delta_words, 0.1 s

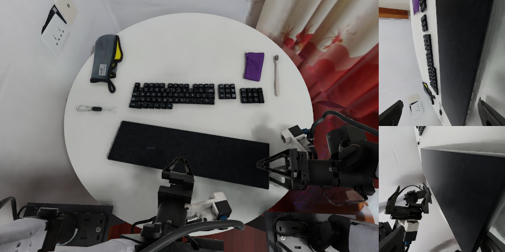R 175 485 80, -91 39 12, 38 92 -11, 91. L -28 465 71, 13 50 85, -10 86 -49, 92. Camera 558, -2 93 38, 100 2 0

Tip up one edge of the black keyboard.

R left 1 up 47 away 12 tipaway 3 open 1 L right 0
